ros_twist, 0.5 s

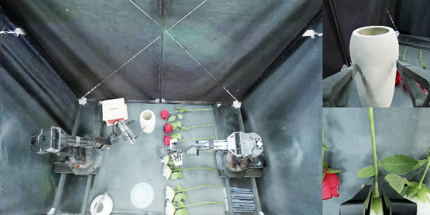R 25 -100 65, -2 4 -100, -98 -17 1, 3. L 177 114 211, 59 -81 -2, -81 -59 -1, 61. Camera -175 4 1149, 44 -1 -90, 2 -100 2

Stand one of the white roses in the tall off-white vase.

right_twist: {linear: {x: 0.045, y: 0.068, z: 0.219}, angular: {x: 0.53, y: 0.03, z: -0.05}}
right_gripper: {position: 0.000}
left_twist: {linear: {x: 0.000, y: 0.000, z: 0.000}, angular: {x: 0.00, y: 0.00, z: 0.00}}
left_gripper: {position: 0.061}
